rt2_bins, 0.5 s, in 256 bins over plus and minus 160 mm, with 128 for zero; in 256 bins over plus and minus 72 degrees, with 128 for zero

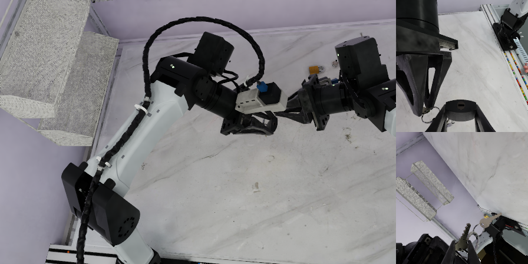R 347 -10 220, 6 89 -44, -62 -32 -72, 14. L 299 12 242, -14 -77 -63, -99 17 2, 32. Camera 1 2 848, 41 23 -88, 10 -97 -21

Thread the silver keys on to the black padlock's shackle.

0 128 128 128 128 128 128 255 128 128 128 128 128 128 255
